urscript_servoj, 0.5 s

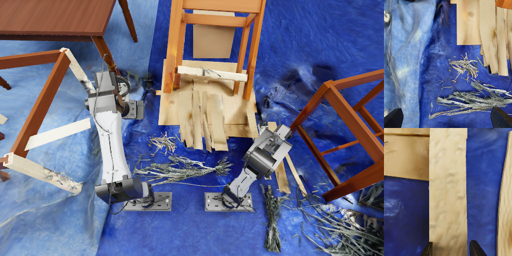R joints -41 101 44 -13 -19 -41, 290 -361 85, 47 2 -88, 6 -100 1, 39. L joints 13 77 98 -83 5 11, 276 228 398, 47 1 -88, 1 -100 0, 92. Camera -180 -21 1079, 49 1 -87, 1 -100 0
servoj([-0.7182, 1.7554, 0.7719, -0.2219, -0.3309, -0.7162]) # right
rq_move(148) # right
servoj([0.2278, 1.3434, 1.7085, -1.4566, 0.0928, 0.1920]) # left
rq_move(0) # left

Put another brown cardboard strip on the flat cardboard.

servoj([-0.7094, 1.7146, 0.8083, -0.2246, -0.3202, -0.6422]) # right
rq_move(199) # right
